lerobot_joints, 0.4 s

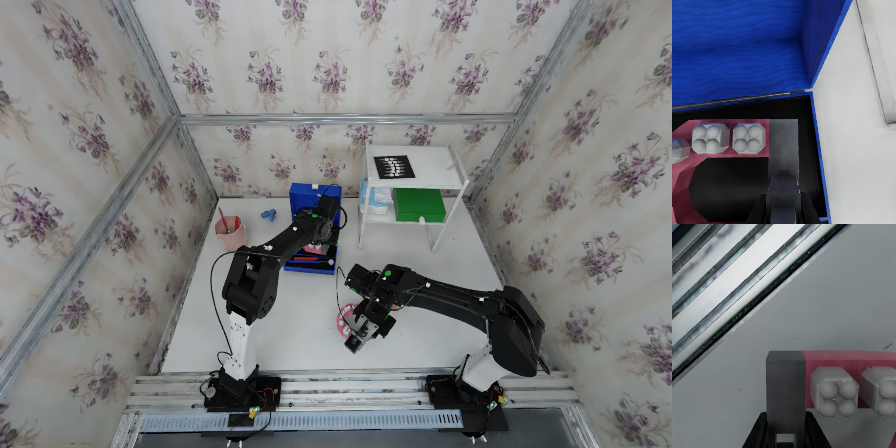R joints 55 95 69 -62 -17 -84, 126 -34 94, -22 19 -96, 66 75 0, 21. L joints -28 119 96 -37 -7 -13, 463 79 102, 49 -13 -86, -24 -97 1, 17. Camera -119 65 882, 63 -2 -77, -1 -100 1
{"right_j1.pos": 54.9, "right_j2.pos": 94.5, "right_j3.pos": 68.7, "right_j4.pos": -62.4, "right_j5.pos": -17.2, "right_j6.pos": -84.1, "right_grip.pos": 22, "left_j1.pos": -28.0, "left_j2.pos": 119.2, "left_j3.pos": 96.2, "left_j4.pos": -37.4, "left_j5.pos": -6.6, "left_j6.pos": -12.9, "left_grip.pos": 18}

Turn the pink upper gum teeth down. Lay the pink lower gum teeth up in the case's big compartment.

{"right_j1.pos": 54.9, "right_j2.pos": 94.6, "right_j3.pos": 68.5, "right_j4.pos": -61.7, "right_j5.pos": -17.2, "right_j6.pos": -84.0, "right_grip.pos": 0, "left_j1.pos": -27.9, "left_j2.pos": 121.6, "left_j3.pos": 98.2, "left_j4.pos": -36.6, "left_j5.pos": -11.1, "left_j6.pos": -18.6, "left_grip.pos": 0}
